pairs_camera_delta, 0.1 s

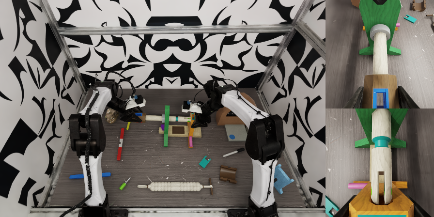R 150 58 922, -53 52 67, 4 -78 63, 68. L -113 36 912, 75 44 50, -4 78 -62, 48. Camera 882, 0 -63 -78

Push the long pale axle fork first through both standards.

R: position x=+2 y=-1 z=+1 rotation rx=+0.3 ry=+0.5 rz=-0.2 grip=-2 | L: position x=+11 y=+0 z=+1 rotation rx=-0.2 ry=+0.6 rz=-0.4 grip=-2
